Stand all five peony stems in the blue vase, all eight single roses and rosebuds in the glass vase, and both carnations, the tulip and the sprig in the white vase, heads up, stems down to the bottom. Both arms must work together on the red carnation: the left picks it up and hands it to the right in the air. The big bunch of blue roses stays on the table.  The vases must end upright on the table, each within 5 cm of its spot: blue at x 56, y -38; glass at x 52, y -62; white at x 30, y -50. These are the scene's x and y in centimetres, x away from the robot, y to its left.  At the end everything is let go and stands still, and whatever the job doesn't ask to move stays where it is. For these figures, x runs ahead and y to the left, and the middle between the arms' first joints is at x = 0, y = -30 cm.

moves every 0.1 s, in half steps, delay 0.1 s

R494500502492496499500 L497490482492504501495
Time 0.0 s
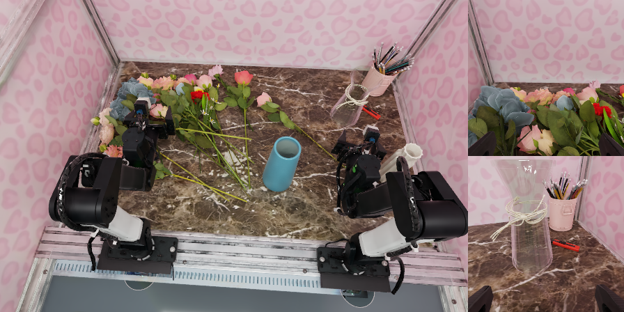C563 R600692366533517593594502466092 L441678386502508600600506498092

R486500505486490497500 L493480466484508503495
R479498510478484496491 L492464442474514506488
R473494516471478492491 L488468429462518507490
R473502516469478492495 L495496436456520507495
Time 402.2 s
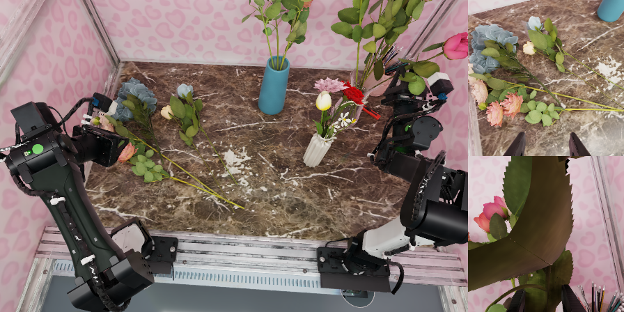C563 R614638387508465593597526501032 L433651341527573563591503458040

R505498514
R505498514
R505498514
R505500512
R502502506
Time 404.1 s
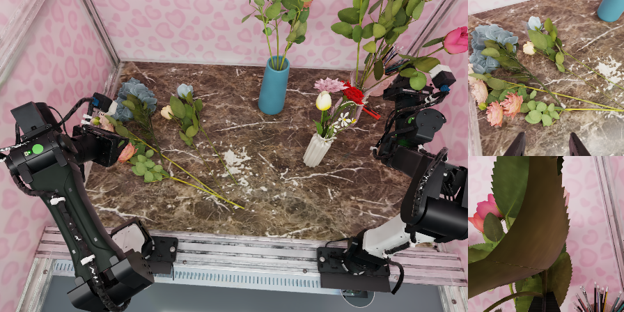C563 R615637391506468595596527503002 L433651341527573563591503458040

R524496544476490506499
R520506545474488506499
R517516541474488506499
R515520533478490506499
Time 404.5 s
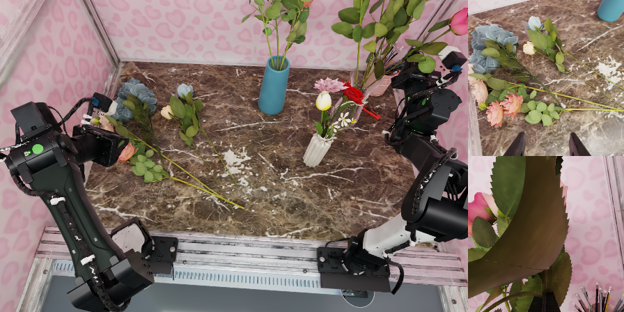C563 R618634398502477597596529505002 L433651341527573563591503458040

R512520527480492506499
R512518523484492505499
R512514519486494505499
R509510517488494503499
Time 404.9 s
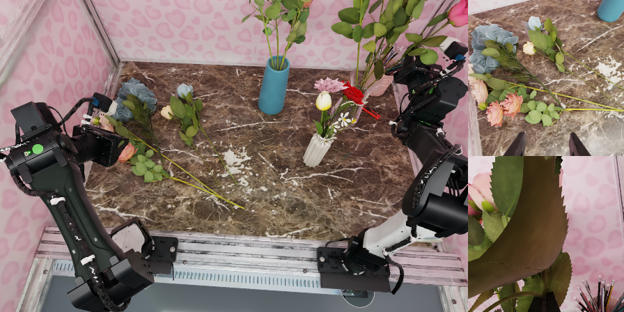C563 R620636403497487599594532507002 L433651341527573563591503458040

R507506511492496503499
R507504511494496500499
R507504511494496500499
R507502510494496500499
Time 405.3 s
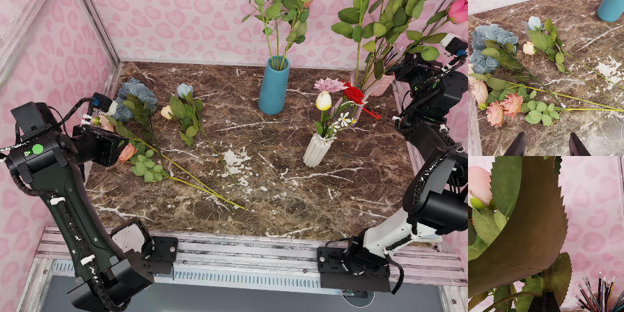C563 R621637405496490599594534507002 L433651341527573563591503458040

R506502506
R504502502
R504502500
hold
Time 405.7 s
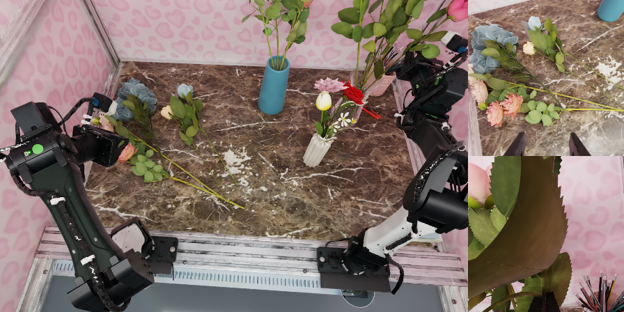C563 R621637406495492600594534507002 L433651341527573563591503458040

hold
hold
hold
hold
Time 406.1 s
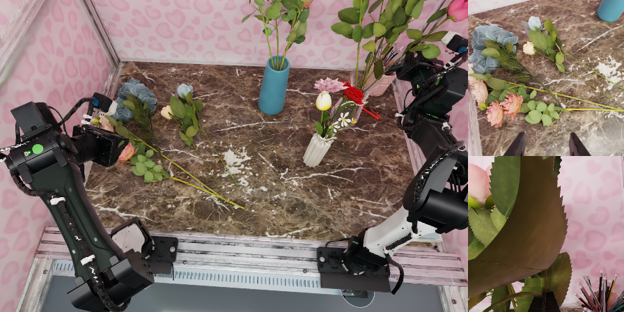C563 R621637406494492600594534508002 L433651341527573563591503458040

hold
hold
R502500500500500500540
R502502500500500500540
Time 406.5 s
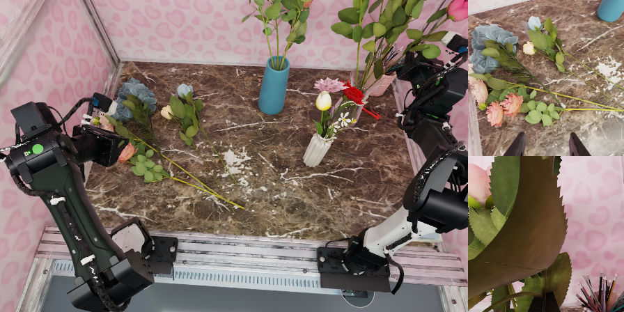C563 R621637406494492600594534508009 L433651341527573563591503458040

R500500500500500500540
R494494500502500500516
R494494500502500500509
R494494498
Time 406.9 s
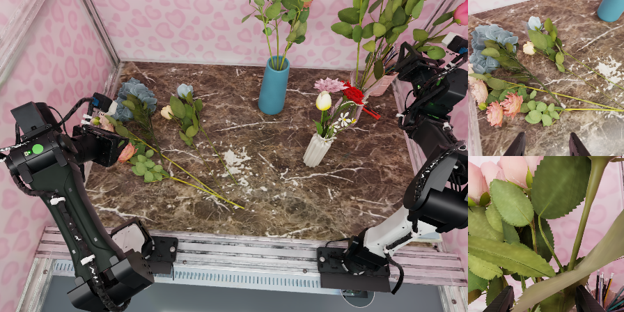C563 R622638406495493600594534507056 L433651341527573563591503458040

R498494498
R498494498
R503494488
R506494475
R514492449
R516488425
R513476407
R503468408506496500500
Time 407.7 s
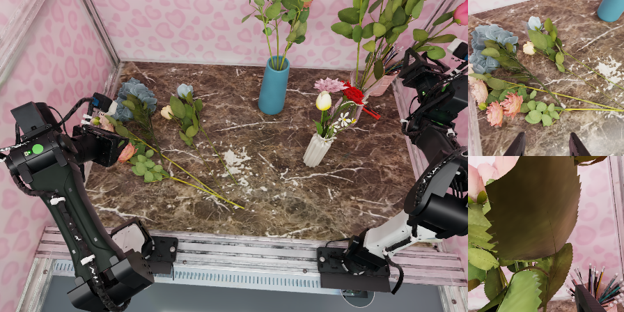C563 R626639399497494600594534505056 L433651341527573563591503458040

R492474422504494502500
R491488438500492504500
R492496450498492504500
R493502456496494506500
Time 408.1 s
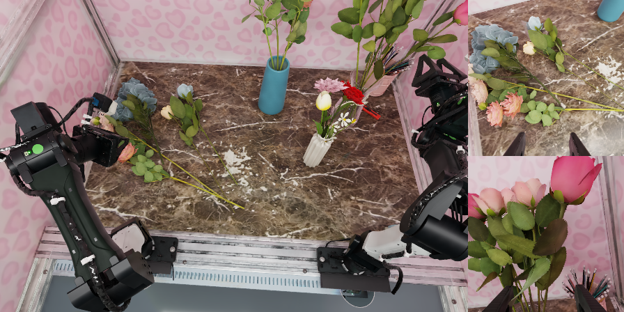C563 R627633387497490599595531506056 L433651341527573563591503458040

R493506460496496506500
R491506467496496506500
R492508475496496506500
R494508476496496506500
